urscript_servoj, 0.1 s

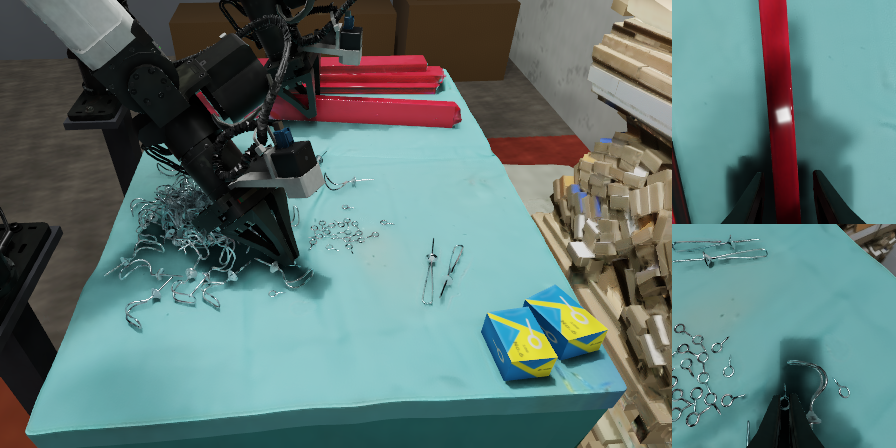R joints 26 92 31 -4 39 49, 308 -201 15, 58 -43 -70, -56 -83 5, 7. L joints -19 97 52 -22 -3 -6, 347 121 28, 39 -9 -92, -21 -98 0, 36. Camera 331 -604 391, 6 76 -64, 100 -7 0
servoj([0.4470, 1.6047, 0.5493, -0.0684, 0.6868, 0.8598]) # right
rq_move(236) # right
servoj([-0.3255, 1.6968, 0.9101, -0.3821, -0.0445, -0.0999]) # left
rq_move(158) # left

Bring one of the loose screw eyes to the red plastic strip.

servoj([0.4618, 1.5100, 0.7801, -0.4911, 0.5590, 1.0155]) # right
rq_move(250) # right
servoj([-0.3220, 1.6673, 0.9301, -0.4077, -0.0449, -0.0977]) # left
